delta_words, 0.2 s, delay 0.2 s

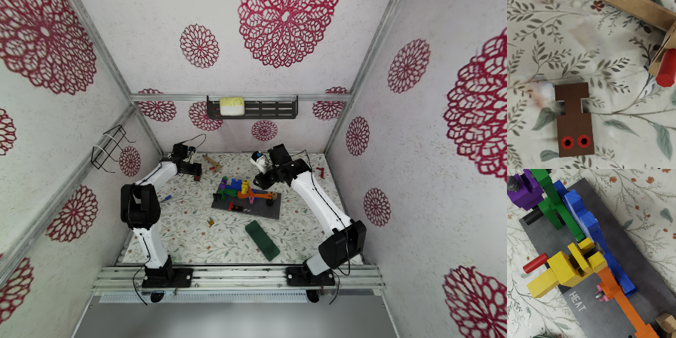R 22 620 449, -52 78 35, 68 13 72, 37. L -338 767 630, 6 83 55, 99 4 -16, 67. Camera 887, 0 77 64, 100 0 0

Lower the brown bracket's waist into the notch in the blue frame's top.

R right 0 tipaway 0 close 1 L left 9 down 19 away 12 tipnear 4 ccw 4 tipright 1 close 1
